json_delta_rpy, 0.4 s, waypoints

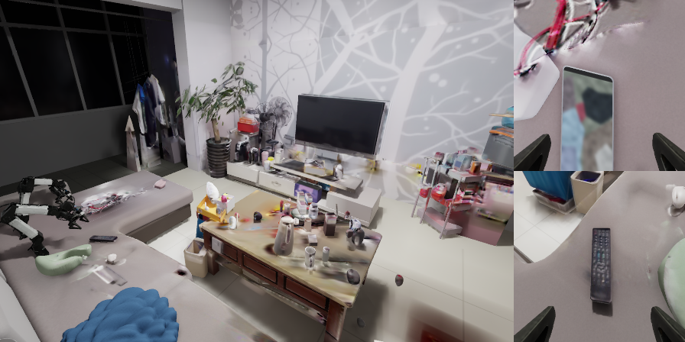R 288 -352 160, 47 -66 -58, -81 -59 1, 91. L 380 306 89, 26 -49 -83, -90 -43 -3, 93. Camera -233 -2478 1366, 73 55 -40, 60 -80 0

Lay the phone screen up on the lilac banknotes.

{"right": {"position": {"x": 0.0, "y": 0.0, "z": -0.1}}, "left": {"position": {"x": -26.0, "y": -6.6, "z": 45.6}, "rotation": {"roll": 0.5, "pitch": 0.9, "yaw": -0.2}, "grip": 1.00}}
